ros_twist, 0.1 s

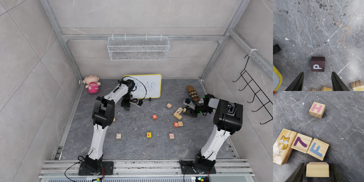R 382 -322 15, 30 63 -72, 90 -44 -1, 48. L 411 131 44, 0 1 -100, -98 21 0, 51. Camera -124 72 884, 63 -1 -77, -1 -100 1

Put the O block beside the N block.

right_twist: {linear: {x: 0.000, y: 0.000, z: 0.000}, angular: {x: 0.00, y: 0.00, z: 0.00}}
right_gripper: {position: 0.049}
left_twist: {linear: {x: -0.011, y: 0.003, z: -0.002}, angular: {x: -0.01, y: 0.03, z: -0.04}}
left_gripper: {position: 0.052}
